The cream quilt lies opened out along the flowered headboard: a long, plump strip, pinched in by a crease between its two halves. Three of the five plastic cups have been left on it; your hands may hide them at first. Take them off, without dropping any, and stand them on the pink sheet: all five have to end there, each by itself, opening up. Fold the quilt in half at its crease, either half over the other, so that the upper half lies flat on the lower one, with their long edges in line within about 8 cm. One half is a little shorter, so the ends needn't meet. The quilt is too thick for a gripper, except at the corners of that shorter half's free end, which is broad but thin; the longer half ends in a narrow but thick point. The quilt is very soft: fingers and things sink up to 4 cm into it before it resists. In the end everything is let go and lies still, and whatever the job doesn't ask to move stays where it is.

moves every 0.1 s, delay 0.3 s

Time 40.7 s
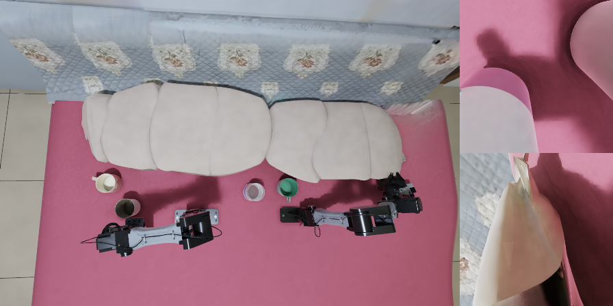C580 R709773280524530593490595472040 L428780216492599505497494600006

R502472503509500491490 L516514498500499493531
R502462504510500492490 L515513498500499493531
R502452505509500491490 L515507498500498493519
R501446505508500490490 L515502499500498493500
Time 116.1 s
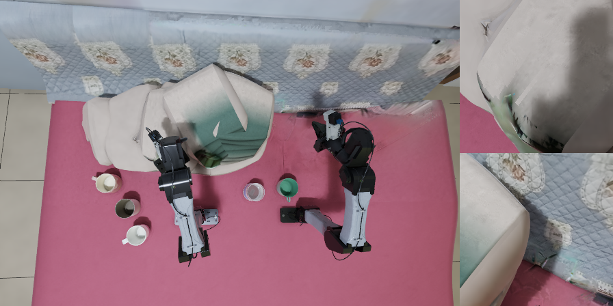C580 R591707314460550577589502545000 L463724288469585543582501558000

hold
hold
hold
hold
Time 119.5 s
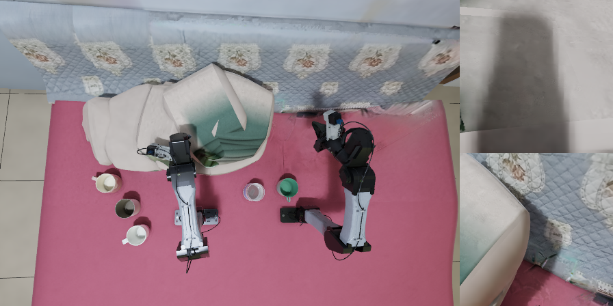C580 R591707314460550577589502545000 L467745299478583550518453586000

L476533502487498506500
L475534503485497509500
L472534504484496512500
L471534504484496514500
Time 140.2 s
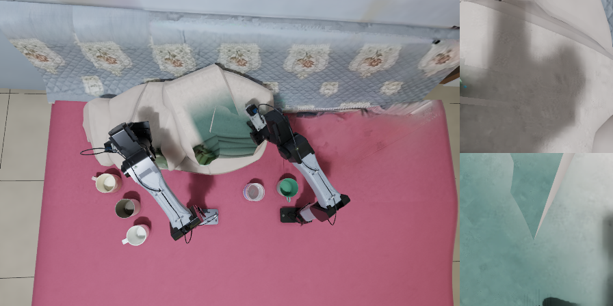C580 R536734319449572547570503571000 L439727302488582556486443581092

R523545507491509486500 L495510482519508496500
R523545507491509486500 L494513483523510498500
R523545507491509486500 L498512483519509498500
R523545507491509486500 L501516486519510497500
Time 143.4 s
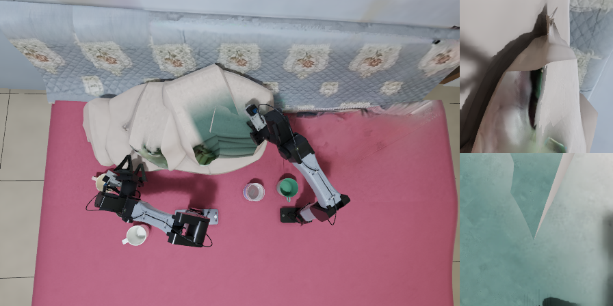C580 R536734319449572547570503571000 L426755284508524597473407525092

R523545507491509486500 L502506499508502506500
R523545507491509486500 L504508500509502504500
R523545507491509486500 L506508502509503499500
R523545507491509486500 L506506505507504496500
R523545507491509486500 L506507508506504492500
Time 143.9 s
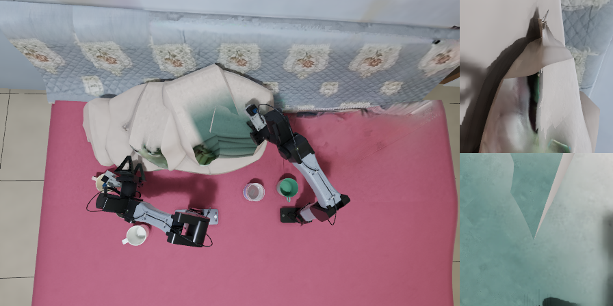C580 R536734319449572547570503571000 L426756284507518598486403518092

R523545507491509486500 L507509514504505491500
R523545507491509486500 L509511519502506488500
R523545507491509486500 L511511527500506488500
R523545507491509486500 L510510532499505489500
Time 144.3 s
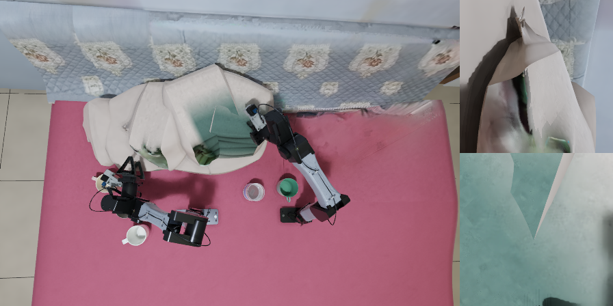C580 R536734319449572547570503571000 L426755286508508599496400508092

R523545507491509486500 L507509534498503490500
R523545507491509486500 L503509533497500490500
R523545507491509486500 L498507526497498492500
R523545507491509486500 L495503523498497495500
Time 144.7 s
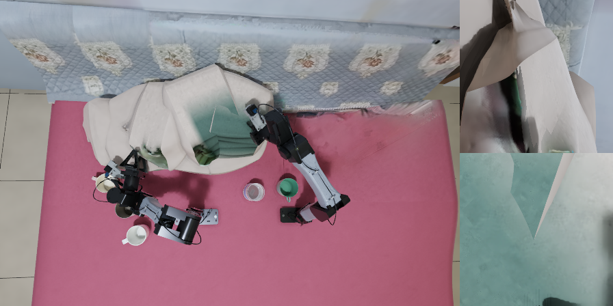C580 R536734319449572547570503571000 L431756294518504598492400506092

R523545507491509486500 L493501522498497498500
R523545507491509486500 L493499522499497499500
R523545507491509486500 L492498520
R523545507491509486500 L492499516499497499500
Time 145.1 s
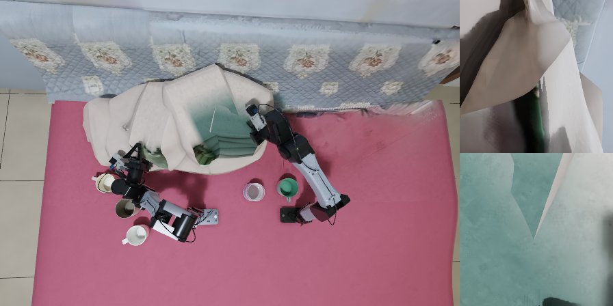C580 R536734319449572547570503571000 L433759300521505598486401508092

R523545507491509486500 L492498515
R523545507491509486500 L492498516
R523545507491509486500 L493499517
R523544507491509486500 L494499518500499500500
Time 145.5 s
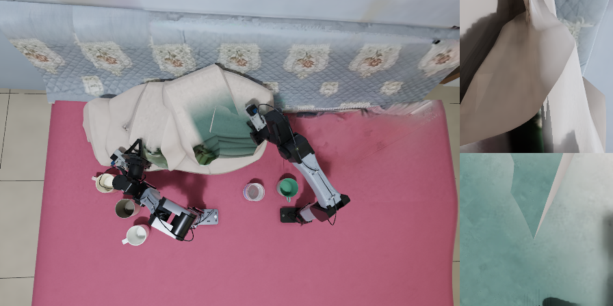C580 R536734319449572547570503571000 L433758303520506598486401508092

R523545507491509486500 L493498515
R523544507491509486500 L493498512
R523545507491509486500 L492498510
R523545507491509486500 L493498510
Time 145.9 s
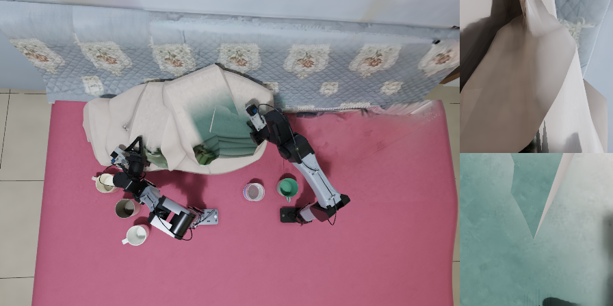C580 R536734319449572547570503571000 L433759306521506598486401509092

R523545507491509486500 L493498509
R523545507491509486500 L494498507
R523545507491509486500 L496499504
R523545507491509486500 L498500502
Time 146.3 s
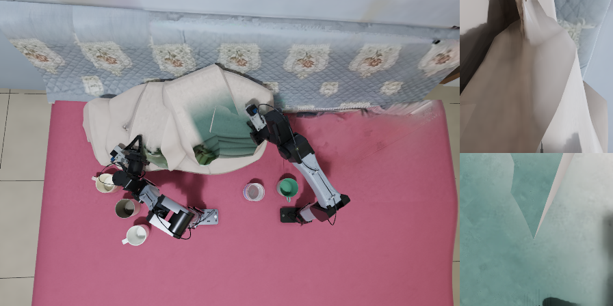C580 R536734319449572547570503571000 L433758307521506598486401509092

R523545507491509486500
R523545507491509486500
R523544507491509486500
R523545507491509486500
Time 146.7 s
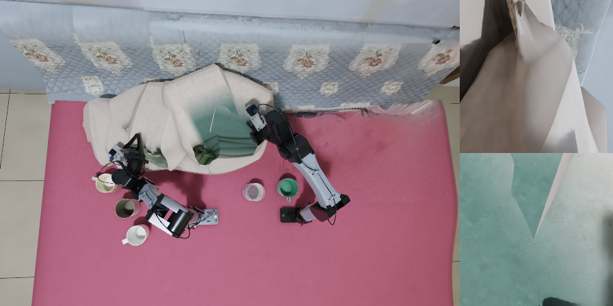C580 R536734319449572547570503571000 L432758308519506598486401509092

R523544507491509486500 L500500500500500500460
R523545507491509486500 L500500500500500500460
R523544507491509486500 L501501500499500499460
R523544507492509486500 L500504499499499499460
R523544508492509486500 L499504500499498500460
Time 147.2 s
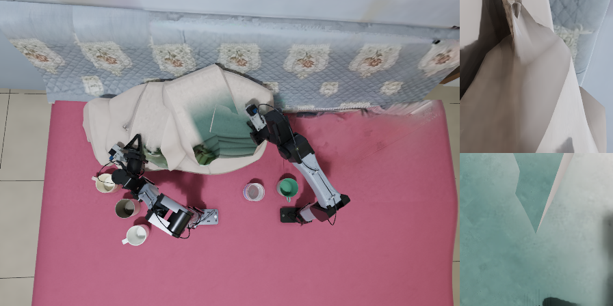C580 R536734319449572547570503571000 L432757308520505598487401508069

R523544507492509486500 L498504500499498501460
R523543507492509486500 L498504500499498501460
R523543507492509486500 L498503500
R523543508492509486500 L496499498499497501490
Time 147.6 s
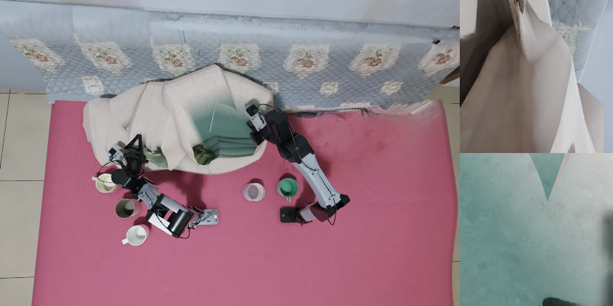C580 R536734319449572547570503571000 L432757308521505598485401508065

R523543508492509486500 L493494497500496501490
R523543508492509486500 L488489494500495502490
R523543508492509486500 L482487492500493502490
R523543508492509486500 L478485491501492503490
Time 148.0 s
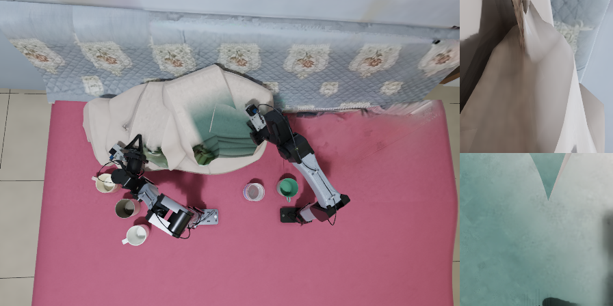C580 R536734319449572547570503571000 L432757308521506598485401509064

R523543508492509486500 L472485488502491504490
R523543508492509486500 L472485488502491504490
R523543508492509486500 L468485487502489505490
R523543508492509486500 L465485486502488505490
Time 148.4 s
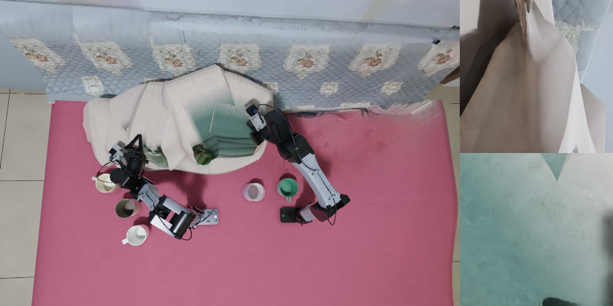C580 R536734319449572547570503571000 L432757308522507597484402510063

R524543508492509486500 L463485486502487506490
R524543509492509486500 L464486486502486506490
R525542510492510486500 L465487487502486505490
R525542510492510486500 L464488486502486505490
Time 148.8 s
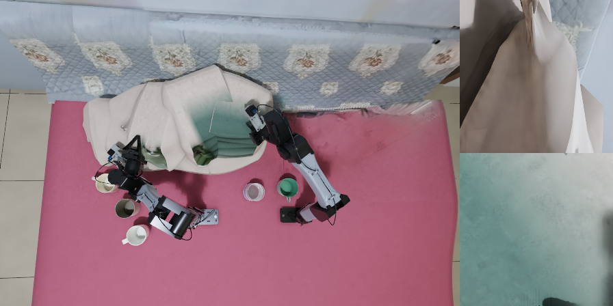C580 R536734318449572546570503572000 L430756307521507598484402510061

R525542510492510486500 L461487485502485505490
R525542510492510486500 L460487485502485505490
R525542510492510486500 L462488486501485505490
R525542510492510486500 L465490487501486505490
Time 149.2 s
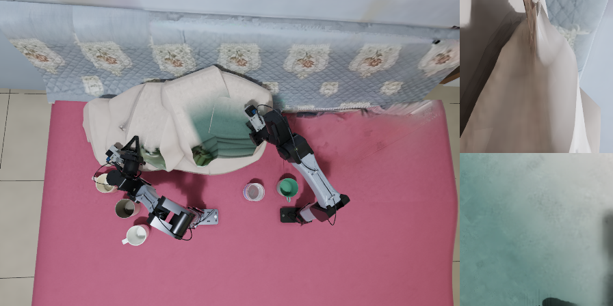C580 R536735318449572546570503572000 L429755306520506598485402510060

R525542510492510486500 L467490488501487505490
R525541510492510486500 L467490488501487505490
R525541510492510486500 L467490488501487505490
R525541510492510486500 L468490488501487505490
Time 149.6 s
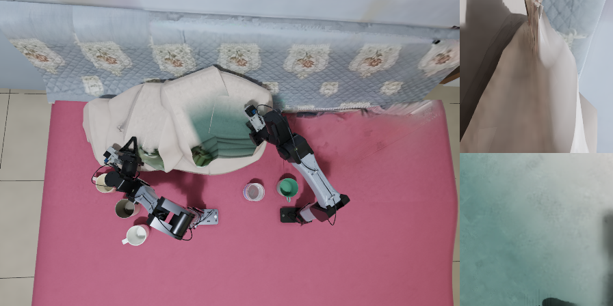C580 R536735318449572546570503572000 L428755305519506598485402509059

R525541510492510486500 L468490488501487505490
R525541510492510486500 L468490488501487505490
R525541510492510486500 L463485487503486504490
R525541510492510486500 L458479486505484503490
R525541510492510486500 L453476484506483501490
R525541510492510486500 L455476487506484497490
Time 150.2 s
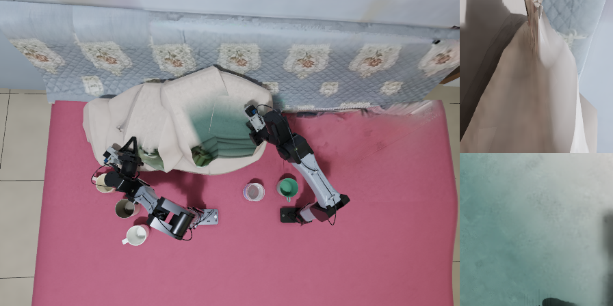C580 R536735318449573546570503572000 L427755305519506598486401509059

R525541510492510486500 L454478487505484495490
R525541510492510486500 L450477486504482495490
R525542510492509486500 L447476485503481495490
R524542510492509487500 L446476485503481496490
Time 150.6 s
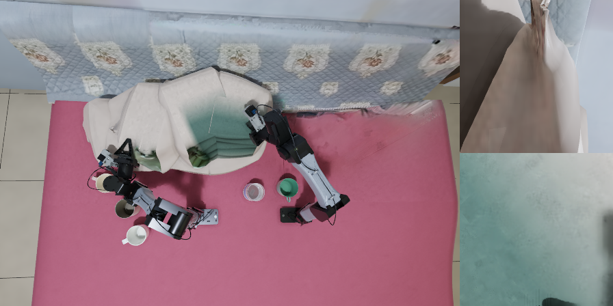C580 R536735318449572546570503572000 L422752303513502599489401503058

R524542510492509487500 L453478487503483496490
R524542510492509487500 L458481489503485496490
R524542510492509487500 L462482489503487496490
R524542509492509487500 L463482489503488497490
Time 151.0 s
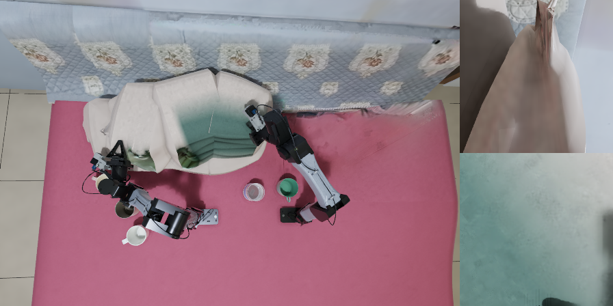C580 R536735318449573546570503572000 L414750301504501600488401502058

R524542509492509487500 L466482489503488497490
R524542510492509487500 L467482489503488497490
R524542510492509487500 L468482489503489498490
R524542509492509486500 L468482489503489498490
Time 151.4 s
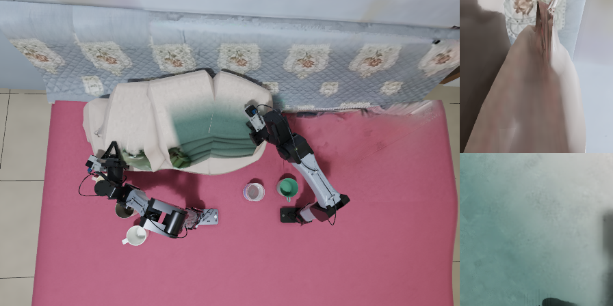C580 R536735318449573546570503572000 L409750300500501600487401501058

R524541509492509487500 L467482489503489498490
R524541510492509487500 L472482490503491498490
R524541510492509487500 L475482490503491498490
R524542510492509487500 L476482490503491498490
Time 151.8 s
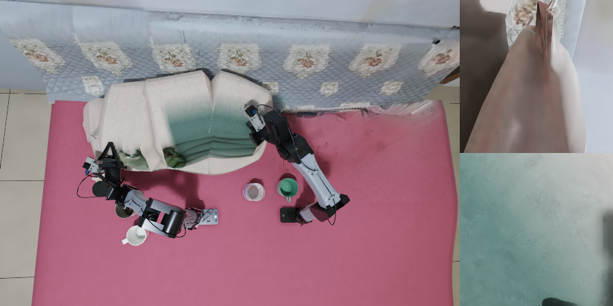C580 R536735318449573546570503571000 L406750299497502600487401501058

R524541510492509487500 L477482490503491498490
R524542509492509487500 L477482490503491498490
R524542510492509487500 L477482490503491498490
R524542509492509487500 L480484492503493498490
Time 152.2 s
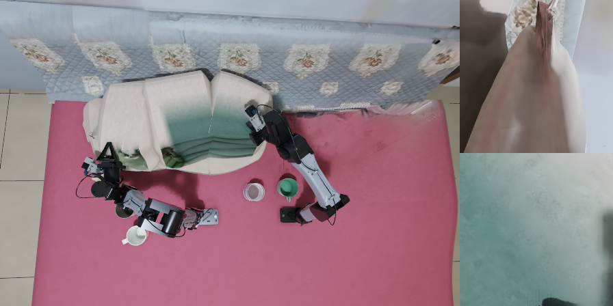C580 R536735318449573546570503571000 L406750299497502600487401501058

R524542510492509487500 L482487492503493497490
R525542510492510487500 L483489492502493497490
R524542509492509487500 L483489492502493497490
R524542509492509486500 L483489492502493497490
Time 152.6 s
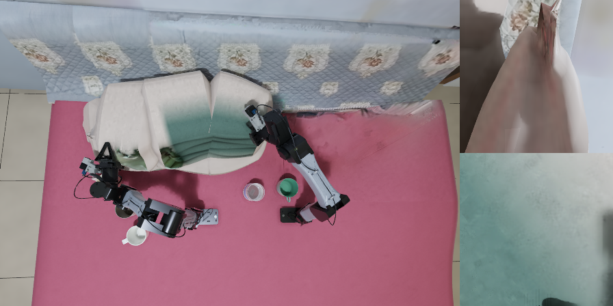C580 R536735318449573546570503572000 L404749299496501600488401500057

R525542509492509486500 L485497493503493496490
R524541510492509487500 L486505493504493495490
R524541510492509487500 L488514494503493492490
R524541510492510487500 L491525493502493488490
R524541510492509487500 L492529493501492487490
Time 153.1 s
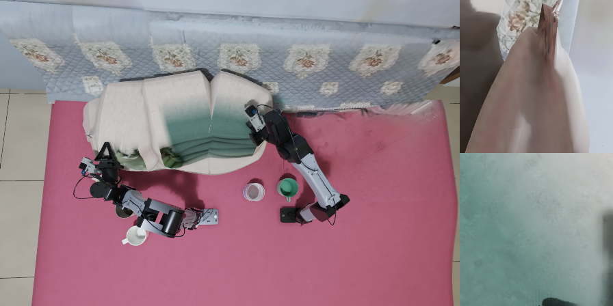C580 R536735318449573546570503572000 L404748299496498600491400498057

R525542510492509486500 L494534493500493487490
R524541510492509486500 L494534494499493488490
R524541510492510487500 L495534494498493490490
R524541510492510487500 L495529493498494492490
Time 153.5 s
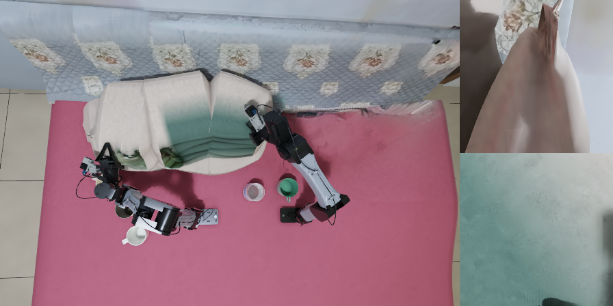C580 R536735318449573546570503572000 L404751299496495600487401495057

R525541510492509487500 L495525493498494494490
R525542510492509486500 L495522493498495495537
R524542510492509486500 L495521493498495495537
R525541510492510487500 L498520493498496496527
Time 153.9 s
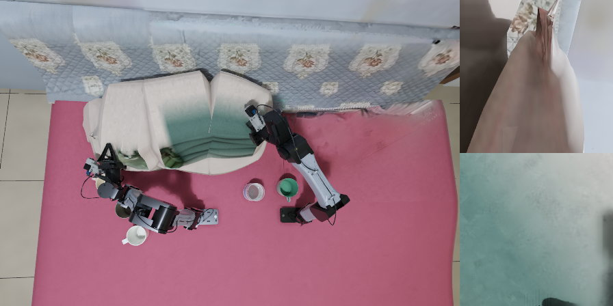C580 R536735318449573546570503572000 L404754300494495600482402494056

R524541510492510487500 L513516500498504497500
R524542510492509487500 L516512503498507499500
R524541510492509487500 L514507503499507500500
R525541510492509486500 L512503503499506500500
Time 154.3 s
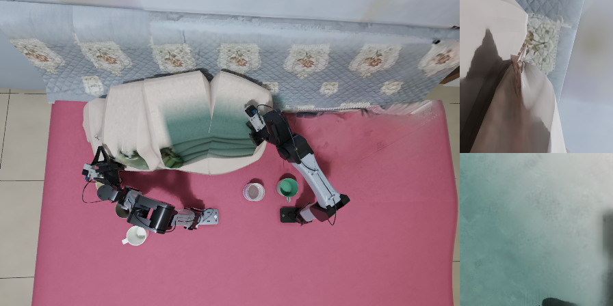C580 R536735318449573546570503572000 L399758297483496598479403493092

R524541510492509487500 L510502503499505500500
R524541510492509487500 L507501502500503500500
R524542510492510487500 L504500501
R524542510492509487500 L502500501
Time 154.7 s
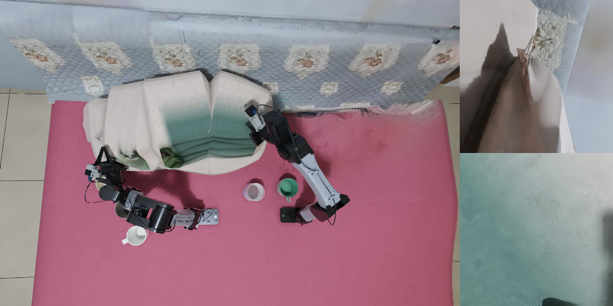C580 R536735318449573546570503572000 L401759297486497599479402494092

R524542509492509486500
R524542510492509486500
R519528508494507489500 L492499494499499500500
R513514505495504492500 L483500486497497500500
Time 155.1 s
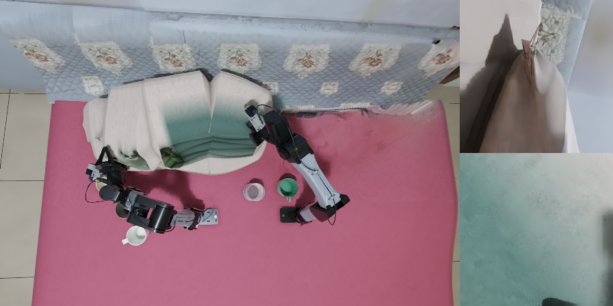C580 R536735318449573546570503572000 L402760297487497599479402495092

R512499502497503495500 L476497481495496502500
R511486499500502499500 L469489476495494507500
R510472497503501502500 L466486472494492509500
R509474499503501502500 L476480481497494511500
R517466499507504504540 L482469486498496515500
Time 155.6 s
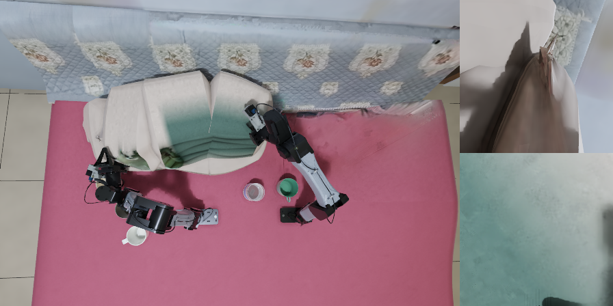C580 R537734317451575544570504571000 L398764293486504599471404500092

R526463496508507505540 L483465487496497514500
R536456492510510506540 L481463483495496513500
R533458492509509506540 L483462486497496515500
R539462493509512506540 L486461487497497516500
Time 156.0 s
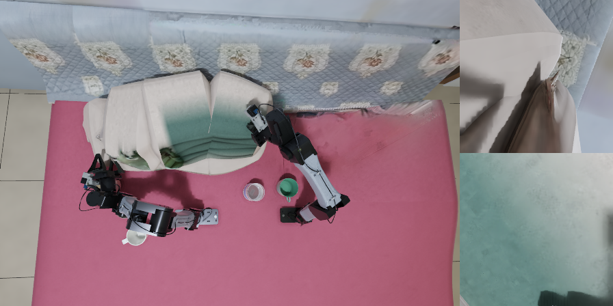C580 R538730317451574546570503571039 L393765289483511598469405505092

R544472496508515505523 L489462488496497512500
R552477496508518504508 L488459487495496513500
R543479497507516503500 L488459488496496514500
R545479496507516503500 L490457488496496515500
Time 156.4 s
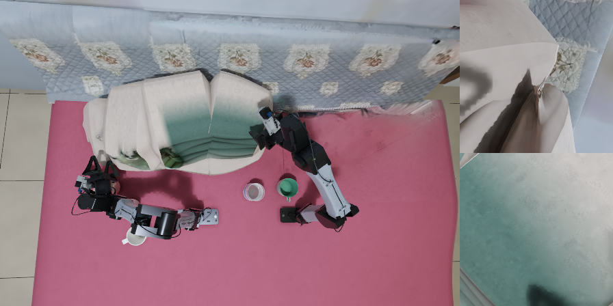C580 R547720314449567554574502567090 L391761285481516597471405510092

R549482496506516503500 L491458487495495512500
R556485496506518503500 L492455486494494512500
R545484496506515502500 L491457488495495514500
R544485494506514502500 L492455487495495514500
